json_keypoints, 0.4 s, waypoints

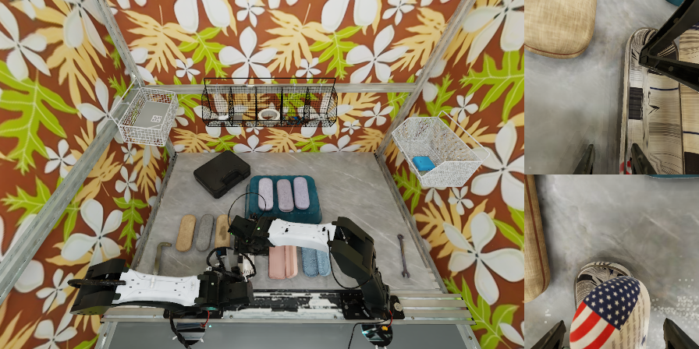R 187 125 39, 14 25 -96, 5 -97 -25, 80. L 114 174 24, 63 -14 -76, 12 -96 27, 29. Camera -117 63 864, 64 1 -77, 0 -100 -1
{"right": {"points": [170.0, 94.1, 154.3, 184.6, 173.2, 52.1, 189.2, 76.1, 26.9]}, "left": {"points": [38.1, 191.0, 115.2, 116.8, 151.1, 30.3, 111.1, 197.7, 17.1]}}

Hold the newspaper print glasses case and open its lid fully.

{"right": {"points": [170.7, 92.7, 156.0, 185.5, 172.1, 54.1, 190.1, 75.3, 28.6]}, "left": {"points": [38.6, 186.5, 113.1, 115.8, 151.4, 26.5, 112.5, 183.5, 17.1]}}
